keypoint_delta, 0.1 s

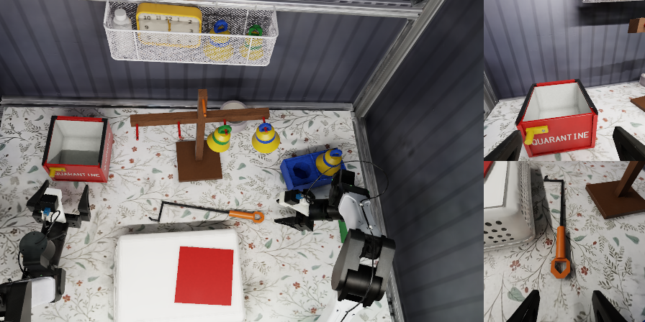R 242 1128 386, -82 56 13, 13 -3 99, 54. L -314 1047 396, 8 0 100, 99 7 -8, 92. Camera 1205, 11 90 43, 99 -12 0

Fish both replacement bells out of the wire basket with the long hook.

R501506497493490493493490502 L500500500504500499496500501
